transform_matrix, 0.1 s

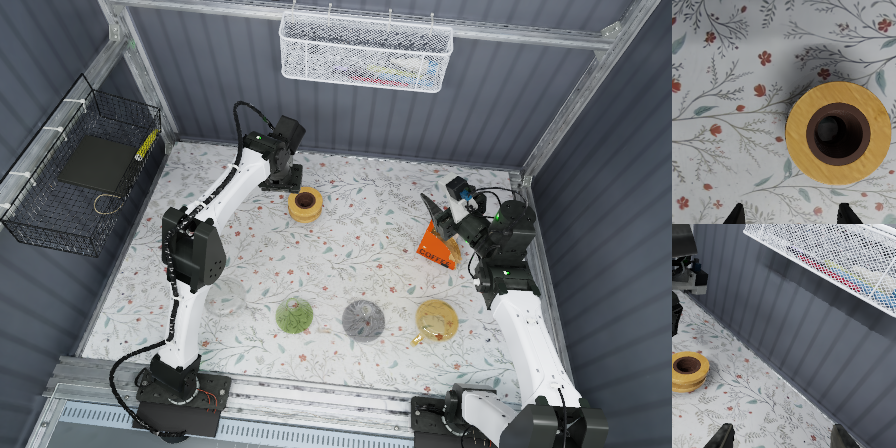R 376 -198 332, 81 58 -11, 58 -75 31, 51. L 490 148 152, 38 1 -93, 1 -100 0, 47. Camera -124 -23 956, 54 3 -84, 10 -100 3
right matrix: -0.100 0.583 0.806 0.376 0.317 -0.749 0.581 -0.198 0.943 0.313 -0.110 0.332; gripper: 0.051
left matrix: 0.926 0.010 0.377 0.490 0.008 -1.000 0.007 0.148 0.378 -0.004 -0.926 0.152; gripper: 0.047

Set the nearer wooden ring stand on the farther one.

right matrix: -0.099 0.584 0.806 0.376 0.317 -0.749 0.582 -0.198 0.943 0.313 -0.110 0.331; gripper: 0.052
left matrix: 0.931 0.009 0.366 0.490 0.006 -1.000 0.008 0.147 0.366 -0.006 -0.931 0.148; gripper: 0.048
